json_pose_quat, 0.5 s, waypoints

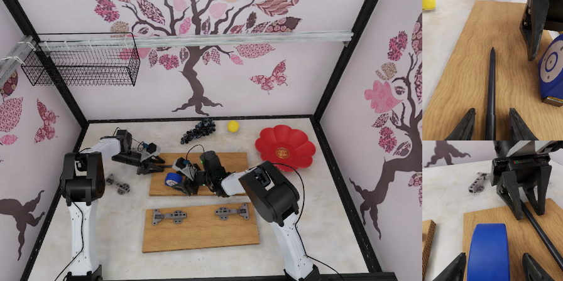R 379 84 53, 21 89 -40, 97 -24 -3, 63. L 461 157 34, 1 -87 -49, -100 -1 1, 37. Camera -115 -47 891, 63 -1 -77, -2 -100 -1
{"right": {"position": [0.379, 0.084, 0.053], "rotation": [0.348, -0.663, -0.509, -0.424], "gripper": 0.063}, "left": {"position": [0.461, 0.157, 0.034], "rotation": [0.356, 0.615, -0.607, 0.355], "gripper": 0.037}}

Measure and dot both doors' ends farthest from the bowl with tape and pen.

{"right": {"position": [0.379, 0.089, 0.054], "rotation": [0.348, -0.664, -0.507, -0.426], "gripper": 0.062}, "left": {"position": [0.464, 0.149, 0.032], "rotation": [0.353, 0.615, -0.610, 0.354], "gripper": 0.038}}
